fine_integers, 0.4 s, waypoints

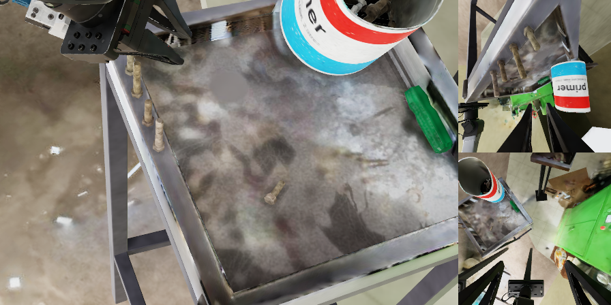R 276 -270 302, 48 0 -88, 2 -100 1, 95. L 398 113 126, 23 -67 -71, 95 0 32, 24. Camera -7 16 692, 49 3 -87, 27 -96 12
27633,-26971,30197,30394,325,7695,9458,39824,11340,12589,17896,15777,-3737,2383

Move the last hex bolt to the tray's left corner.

27634,-26960,30214,30395,327,7706,9460,38719,8408,12981,23039,11348,484,2410
